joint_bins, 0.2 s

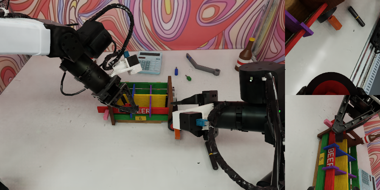R joints 30 33 19 -12 -30 -69, 175 -106 158, 42 82 -38, 66 1 75, 39. L joints -37 92 68 -47 39 5, 213 15 138, -17 -66 -73, -69 -45 57, 53. Camera -127 -34 495, 74 2 -68, 0 -100 -3

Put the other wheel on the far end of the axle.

129 127 128 128 130 129 108 128 128 127 129 128 127 34
